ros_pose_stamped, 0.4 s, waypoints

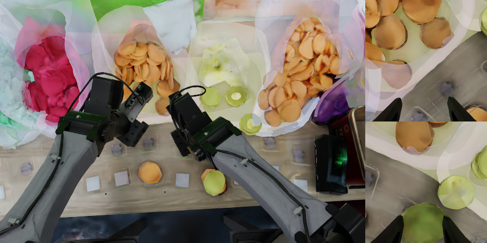R 305 -29 68, 28 14 -95, 43 -90 0, 52. L 339 121 82, 28 -22 -94, -63 -77 -1, 63. Camera 149 -6 761, 27 -1 -96, -5 -100 -1
right_pose: {position: {x: 0.3048, y: -0.0285, z: 0.0682}, orientation: {x: -0.963, y: -0.220, z: -0.155, w: 0.035}}
right_gripper: {position: 0.0516}
left_pose: {position: {x: 0.3390, y: 0.1209, z: 0.0823}, orientation: {x: 0.926, y: -0.332, z: 0.171, w: 0.056}}
left_gripper: {position: 0.0627}

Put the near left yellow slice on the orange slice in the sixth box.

right_pose: {position: {x: 0.2440, y: 0.0392, z: 0.0786}, orientation: {x: -0.933, y: -0.323, z: -0.150, w: 0.054}}
right_gripper: {position: 0.0464}
left_pose: {position: {x: 0.4327, y: 0.1107, z: 0.0700}, orientation: {x: 0.924, y: -0.325, z: 0.192, w: 0.067}}
left_gripper: {position: 0.0637}
